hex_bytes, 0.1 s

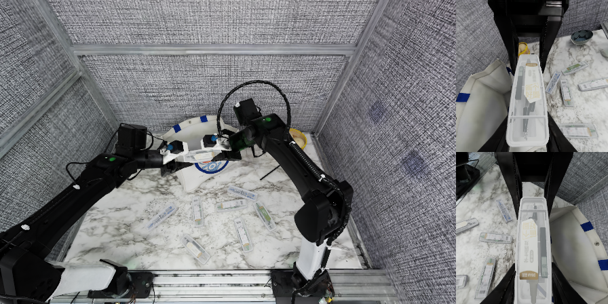R -52 508 414, -77 63 7, -21 -35 91, 41. L -138 510 393, 82 45 37, 22 35 -91, 39. Camera 795, 0 77 64, 100 0 0

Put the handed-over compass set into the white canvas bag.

8018068018087F77F24E97F9805802800800800FFF
